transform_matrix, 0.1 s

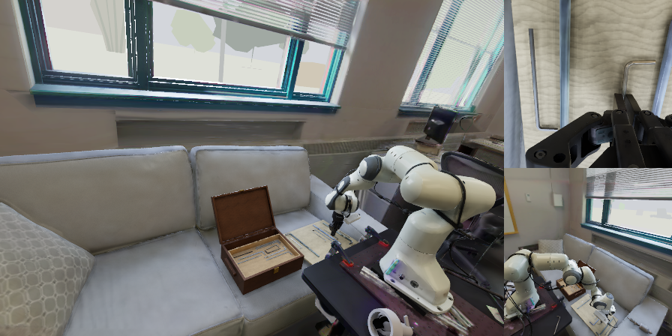R 483 -355 24, -10 4 -99, -9 99 5, 3. Camera -196 864 991, 73 -53 -43, -52 -84 16
matrix: -0.991 -0.089 -0.095 0.483 -0.093 0.995 0.041 -0.355 0.091 0.049 -0.995 0.024; gripper: 0.003

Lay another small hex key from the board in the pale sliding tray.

matrix: -0.992 -0.083 -0.096 0.483 -0.087 0.995 0.040 -0.355 0.092 0.048 -0.995 0.033; gripper: 0.000
